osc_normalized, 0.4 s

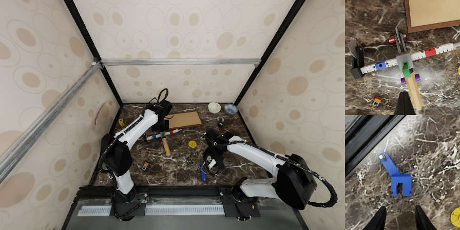R 152 -156 81, -19 18 -97, 68 74 0, 39. L 335 134 168, 18 2 -98, 1 -100 -1, 0. Camera -55 64 799, 63 -1 -77, -1 -100 0

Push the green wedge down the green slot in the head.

[0.000, 0.000, 0.000, 0.000, 0.000, 0.000, 0.20, 0.016, -0.002, -0.082, 0.010, -0.004, -0.003, 1.00]
